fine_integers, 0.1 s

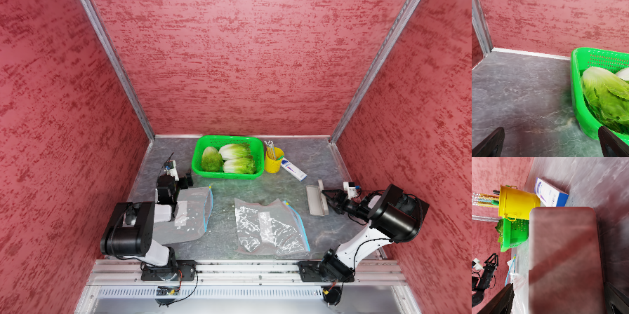R 302 -381 64, 65 65 -38, -5 -47 -88, 83. L 393 316 124, 95 2 -30, 6 -99 12, 93. Camera -120 49 882, 63 0 -78, 0 -100 1
30163,-38093,6393,-19747,4898,-7035,8296,39337,31579,12423,24788,1812,18254,9320

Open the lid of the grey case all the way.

30112,-38288,6217,-19916,4880,-6969,8320,39343,31579,12437,24784,1810,18260,9320
